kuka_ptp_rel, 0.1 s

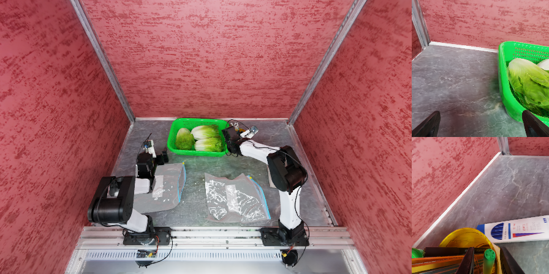R joints 29 119 82 -14 55 70, 490 -186 131, 72 -54 -44, -69 -63 -36, 29. L joints 2 88 21 50 0 -7, 393 316 124, 95 2 -30, 6 -99 12, 93. Camera -120 49 882, 63 0 -78, 0 -100 1

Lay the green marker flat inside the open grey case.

R: PTP_REL {A1 -0.20, A2 -0.27, A3 -0.29, A4 0.30, A5 -0.14, A6 -0.29}
R: GRIP(27.5)
